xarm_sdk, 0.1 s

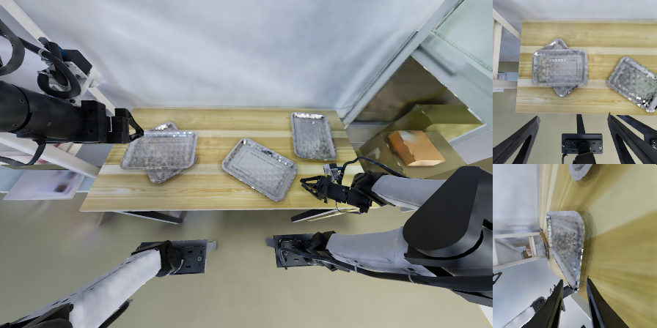R 231 -251 55, 51 69 -52, -26 -46 -85, 31. L 271 271 325, 50 -1 -87, -2 -100 0, 92. Camera 56 3 567, 47 -5 -88, -5 -100 3
right.set_servo_cartesian([231.4, -251.0, 55.1, -121.4, -3.1, -34.5])
right.set_gripper_position(286)
left.set_servo_cartesian([270.8, 271.1, 324.6, -180.0, -29.9, -0.9])
left.set_gripper_position(850)

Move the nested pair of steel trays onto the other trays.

right.set_servo_cartesian([235.2, -233.6, 34.1, -121.2, 0.7, -34.7])
right.set_gripper_position(282)
